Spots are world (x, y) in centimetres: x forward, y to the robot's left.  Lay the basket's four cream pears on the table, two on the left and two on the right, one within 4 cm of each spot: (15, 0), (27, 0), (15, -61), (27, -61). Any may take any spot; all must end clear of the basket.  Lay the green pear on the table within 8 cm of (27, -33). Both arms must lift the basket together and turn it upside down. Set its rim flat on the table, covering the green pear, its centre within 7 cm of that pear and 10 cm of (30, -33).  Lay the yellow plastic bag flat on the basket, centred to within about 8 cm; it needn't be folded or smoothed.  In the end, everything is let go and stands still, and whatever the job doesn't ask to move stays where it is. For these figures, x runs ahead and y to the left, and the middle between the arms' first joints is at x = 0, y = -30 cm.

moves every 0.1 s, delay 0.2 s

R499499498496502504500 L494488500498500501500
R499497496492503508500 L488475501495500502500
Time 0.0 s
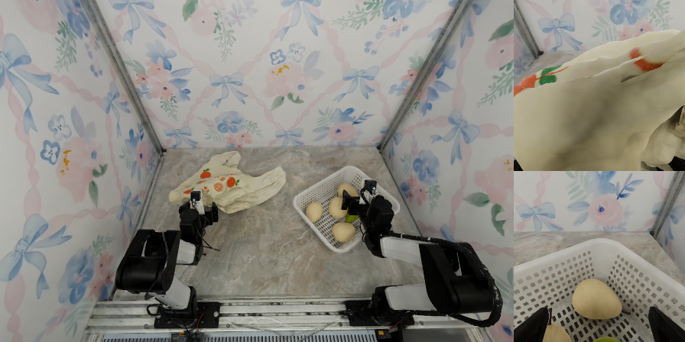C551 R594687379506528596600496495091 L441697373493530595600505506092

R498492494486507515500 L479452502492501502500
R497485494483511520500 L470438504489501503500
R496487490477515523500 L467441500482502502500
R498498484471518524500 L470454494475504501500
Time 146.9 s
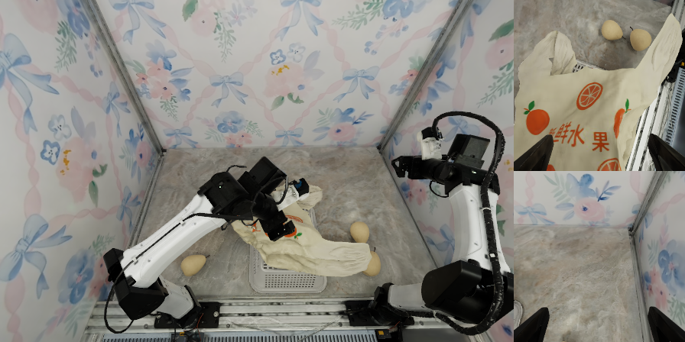C551 R620642377498561580600499503091 L510642331555579526543500410091

L433493530502476494500
L433494532502475495500
L434498533502474495500
L434500535503474495500
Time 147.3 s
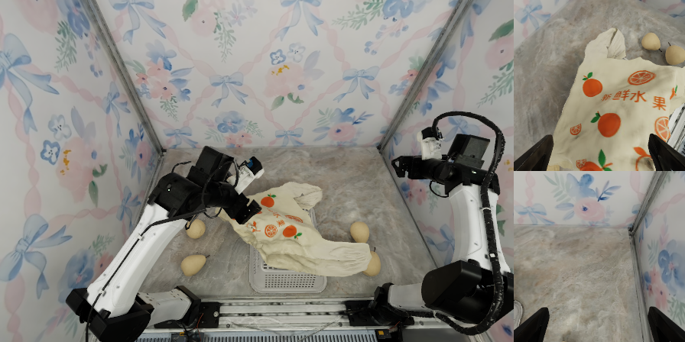C551 R620642377498561580600499503091 L485636341549573547569500428091

L434504536504475496500
L434503539506475496500
L434504541507477497500
L433504542508478497500
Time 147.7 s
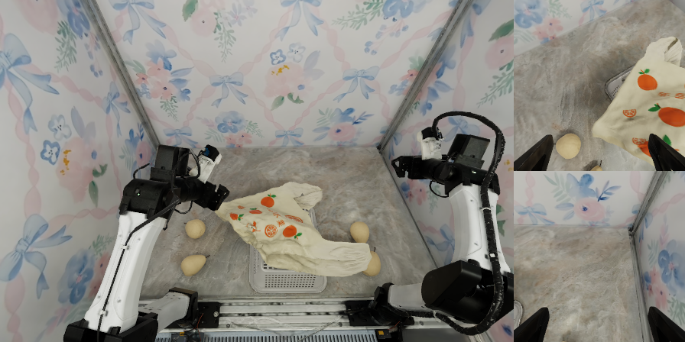C551 R620642377498561580600499503091 L460637351532571563589500455091

L432504544509479498500
L431506547509481499500
L434507547508484500500
L435506546508486500500
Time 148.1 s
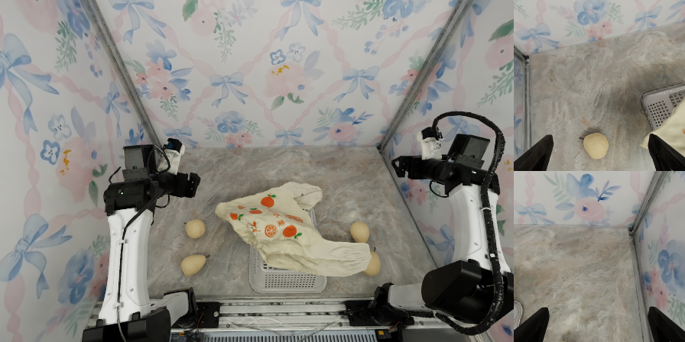C551 R620642377498561580600499503091 L436639361513566574598501482091

L447504539508490500500
L458501533507494501500
L477496524507498501500
L490495517505501501500
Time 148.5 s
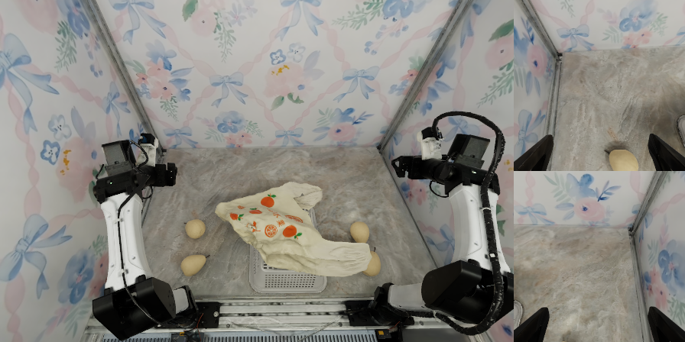C551 R620642377498561580600499503091 L417642371500563578600501499091

L497493513505502501500
L498494511504502500500
L498494510503501500500
L498495509503501500500
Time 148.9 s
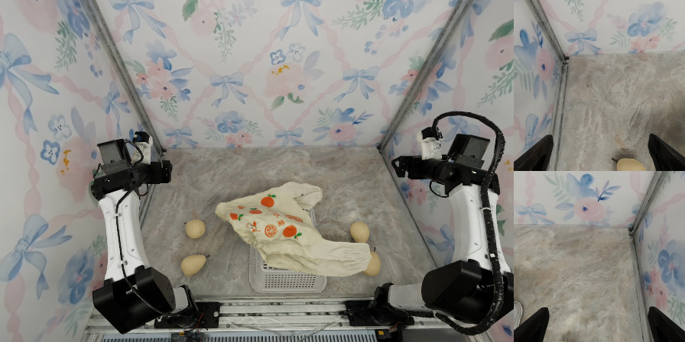C551 R620642377498561580600499503091 L414642373499561579600502499091

L498497508
L499499505
L499500503
hold
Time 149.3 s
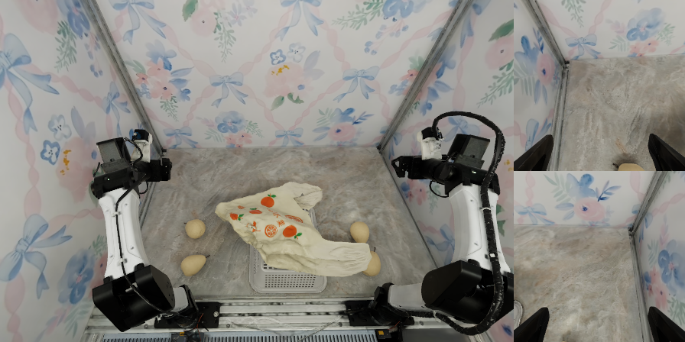C551 R620642377498561580600499503091 L414641374500560580600502498091

hold
hold
hold
hold
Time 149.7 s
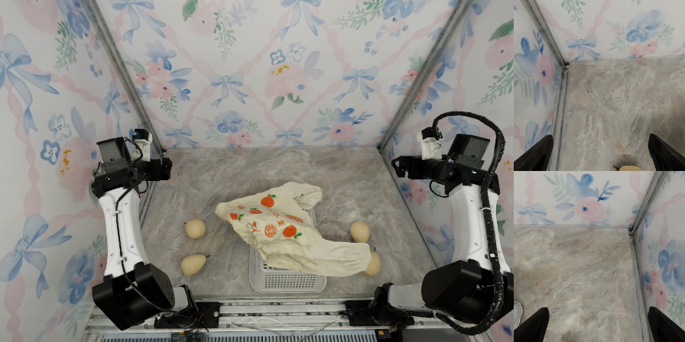C551 R620642377498561580600499503091 L414641375500559581600502498091

hold
hold
hold
hold
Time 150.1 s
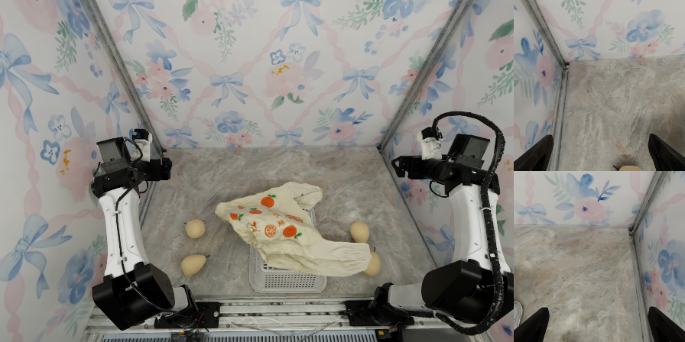C551 R620642377498561580600499503091 L414641375500559581600502498091

hold
hold
hold
hold
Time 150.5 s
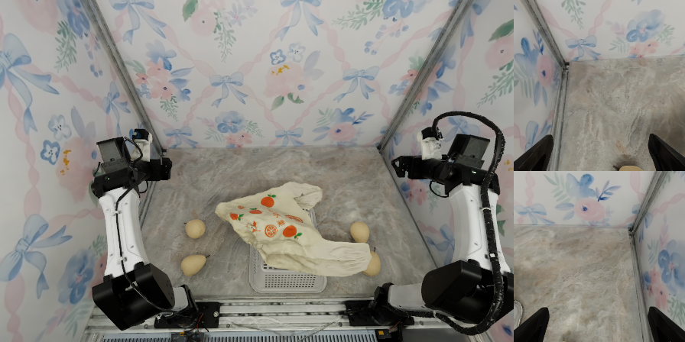C551 R620642377498561580600499503091 L414641375500559581600502498091

hold
hold
hold
hold
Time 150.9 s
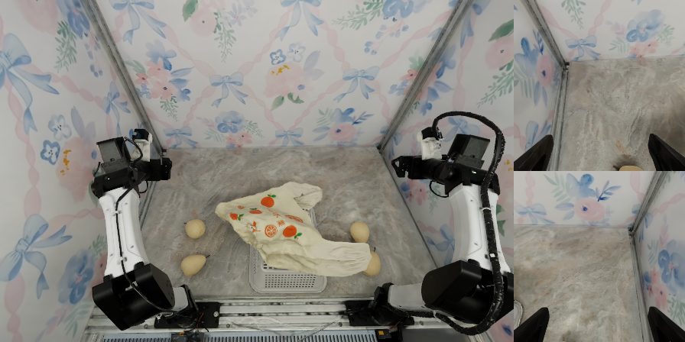C551 R620642377498561580600499503091 L414641375500559581600502498091

done
